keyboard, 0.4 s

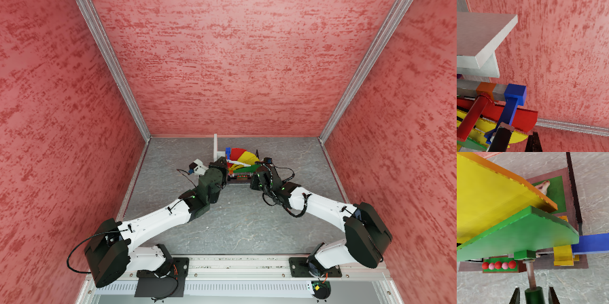R 134 750 468, -25 66 71, 94 34 2, 24. L -15 599 463, 22 13 97, 2 -99 13, 0. Camera 892, 1 77 64, 100 -1 0

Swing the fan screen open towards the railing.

R> d1 z7
